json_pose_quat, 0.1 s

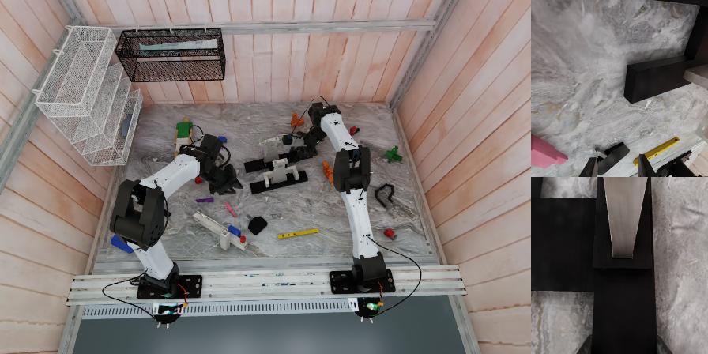R 479 -123 14, -14 58 -80, 97 24 0, 40. L 310 94 76, 0 -54 -84, 28 -81 52, 28. Camera -148 -5 966, 49 0 -87, -2 -100 -1
{"right": {"position": [0.479, -0.123, 0.014], "rotation": [0.248, -0.586, -0.747, -0.193], "gripper": 0.040}, "left": {"position": [0.310, 0.094, 0.076], "rotation": [0.277, 0.950, 0.136, -0.040], "gripper": 0.028}}

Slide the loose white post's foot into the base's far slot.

{"right": {"position": [0.473, -0.100, 0.014], "rotation": [0.260, -0.575, -0.751, -0.194], "gripper": 0.000}, "left": {"position": [0.281, 0.120, 0.065], "rotation": [0.147, 0.949, 0.246, -0.135]}}
